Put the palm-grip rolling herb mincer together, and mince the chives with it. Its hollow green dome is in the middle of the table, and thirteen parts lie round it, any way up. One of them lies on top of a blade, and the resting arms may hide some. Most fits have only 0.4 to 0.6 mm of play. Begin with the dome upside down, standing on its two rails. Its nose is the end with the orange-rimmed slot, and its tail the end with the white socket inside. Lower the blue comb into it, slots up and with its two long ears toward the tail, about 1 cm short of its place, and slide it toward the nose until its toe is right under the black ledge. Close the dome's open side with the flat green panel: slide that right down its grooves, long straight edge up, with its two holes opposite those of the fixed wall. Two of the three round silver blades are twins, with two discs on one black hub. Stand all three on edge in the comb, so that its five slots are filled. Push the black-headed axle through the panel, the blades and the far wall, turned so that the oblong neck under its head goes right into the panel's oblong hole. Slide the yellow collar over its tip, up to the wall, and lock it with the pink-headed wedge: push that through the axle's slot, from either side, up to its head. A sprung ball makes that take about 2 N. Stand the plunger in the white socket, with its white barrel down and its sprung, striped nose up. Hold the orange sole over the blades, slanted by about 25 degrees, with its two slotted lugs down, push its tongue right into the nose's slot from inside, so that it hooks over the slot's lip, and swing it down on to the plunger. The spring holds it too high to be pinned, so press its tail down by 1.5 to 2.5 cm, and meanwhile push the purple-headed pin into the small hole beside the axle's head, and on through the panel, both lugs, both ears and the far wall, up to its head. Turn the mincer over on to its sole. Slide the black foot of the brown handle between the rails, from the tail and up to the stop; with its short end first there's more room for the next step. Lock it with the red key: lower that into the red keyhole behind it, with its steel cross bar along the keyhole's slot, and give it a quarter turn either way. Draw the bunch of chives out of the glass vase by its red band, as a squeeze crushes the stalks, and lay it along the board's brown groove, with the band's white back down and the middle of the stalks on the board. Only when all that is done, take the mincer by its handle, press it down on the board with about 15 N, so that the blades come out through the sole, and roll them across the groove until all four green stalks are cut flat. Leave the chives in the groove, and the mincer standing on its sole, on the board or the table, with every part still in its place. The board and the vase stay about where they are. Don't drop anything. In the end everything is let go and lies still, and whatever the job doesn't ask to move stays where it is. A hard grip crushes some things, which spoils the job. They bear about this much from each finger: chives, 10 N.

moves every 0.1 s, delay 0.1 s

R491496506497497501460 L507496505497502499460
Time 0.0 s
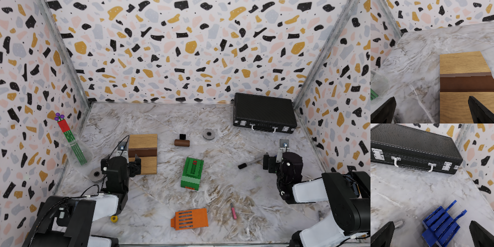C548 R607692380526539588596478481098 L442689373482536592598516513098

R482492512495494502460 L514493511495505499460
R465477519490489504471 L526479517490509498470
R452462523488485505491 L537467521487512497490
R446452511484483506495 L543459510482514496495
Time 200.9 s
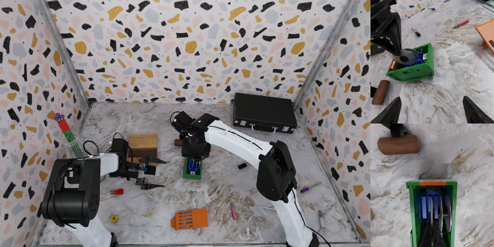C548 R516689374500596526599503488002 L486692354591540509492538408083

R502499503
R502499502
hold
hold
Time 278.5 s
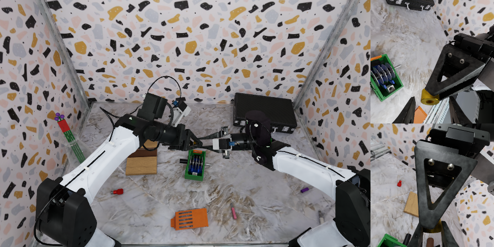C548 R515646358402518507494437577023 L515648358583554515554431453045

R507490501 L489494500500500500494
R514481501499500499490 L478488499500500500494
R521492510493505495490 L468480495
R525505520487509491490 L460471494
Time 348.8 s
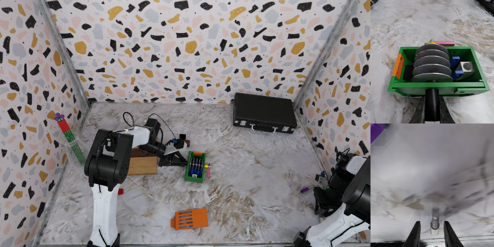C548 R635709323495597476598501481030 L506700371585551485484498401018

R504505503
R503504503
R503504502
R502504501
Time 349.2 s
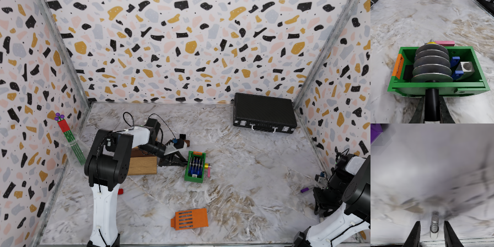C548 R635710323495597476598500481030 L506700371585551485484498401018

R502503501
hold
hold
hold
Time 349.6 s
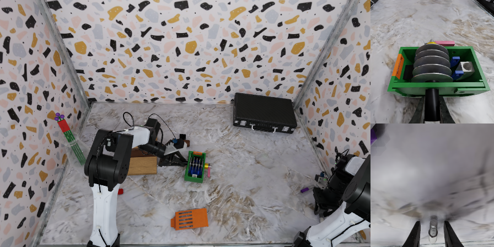C548 R636710324496597477598500481030 L506700371585551485484498401018

hold
hold
R499499500499500500470
R500499500499500500470
R500499500499500500489
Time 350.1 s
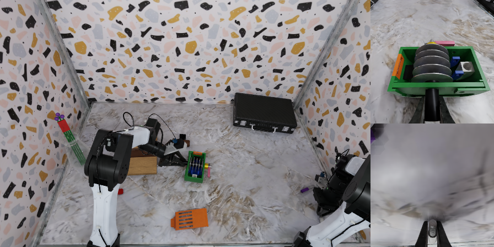C548 R636711324496597477598500481010 L506700371585551485484498401018

R499499500500500500493
R499499500500500500493
R499499500500500500493
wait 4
R500488499
R500477499
R503455503
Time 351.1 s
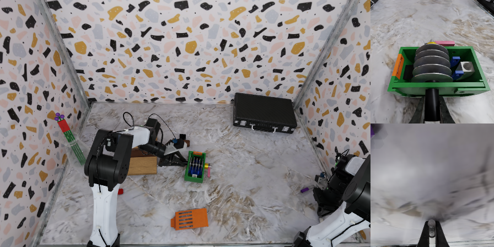C548 R635710323495597475598501481008 L506700371585551485484498401018

R507436510503500497493
R509422515506500496493
R507418513506499496493
R496430522510497498493
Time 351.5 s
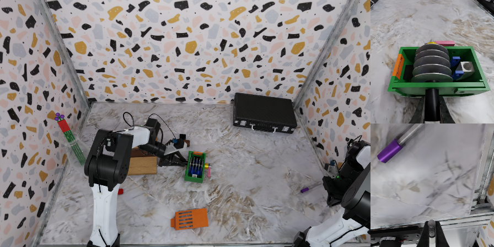C548 R640692328499598481598497481008 L506700371585551485484498401018

R487443533514494499493
R475468546518491500493
R470486558522489502493
R466500564525488503493
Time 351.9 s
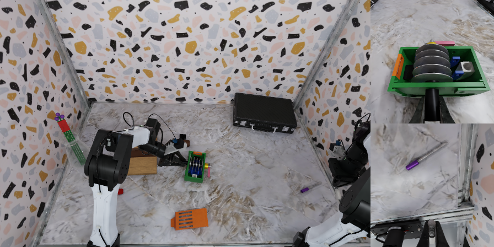C548 R635676340503600494599496491008 L506700371585551485484498401018

R466505571529488503493
R462507571530488505493
R458504572531487506493
R454498570532486507493
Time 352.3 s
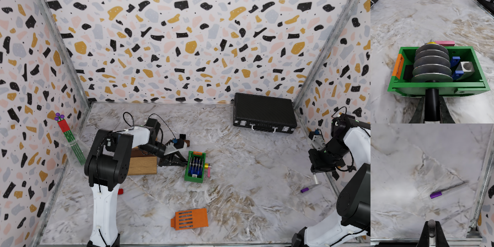C548 R625681355499599511600501504008 L506700371585551485484498401018

R450495569532485508493
R444491563532485510493
R441487561532484511493
R437483554531483512493
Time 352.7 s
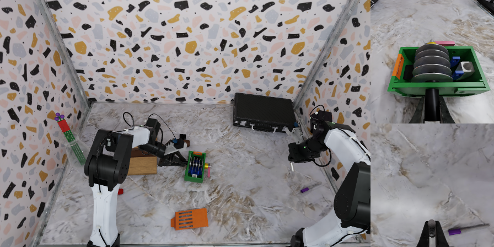C548 R609684370488595530598506521008 L506700371585551485484498401018

R434479550531482513493
R431476543530481515493
R428473538530480516493
R426469531529480517493
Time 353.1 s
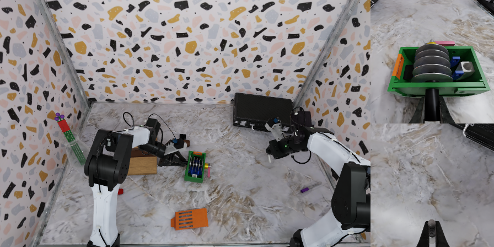C548 R587685381469584544590511542008 L506700371585551485484498401018

R424467525529479517493
R424464516528478518493
R424461510527477519493
R426458503527477520493
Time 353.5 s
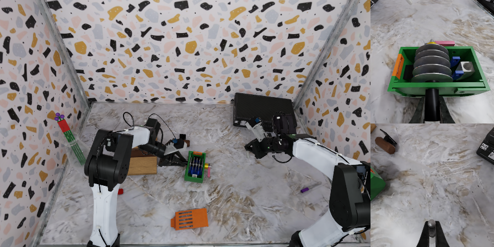C548 R567684383452573548579513560008 L506700371585551485484498401018

R426456497526476520493
R428455488525475520493
R429453482525475521493
R433453475524474521493
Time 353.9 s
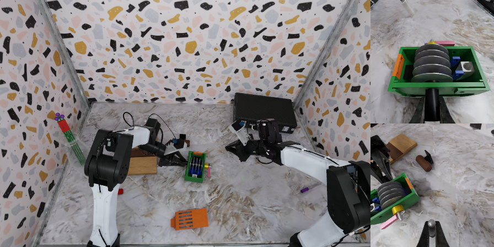C548 R546681379431558544561514578008 L506700371585551485484498401018

R436453469523474522493
R440452463522473522493
R444453457522473522493
R453472460520476520493
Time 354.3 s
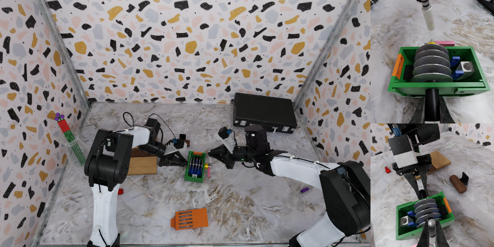C548 R527677368415542531539511592008 L506700371585551485484498401018

R461491463518478519493
R475505478514485515493
R486512489511491512493
R492496497511495510493
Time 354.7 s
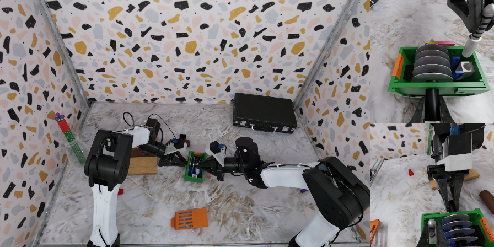C548 R517682357407531517521508598008 L506700371585551485484498401018

R493481500512496510493
R494478500511497508493
R495483498508497507493
R495485498507497506493
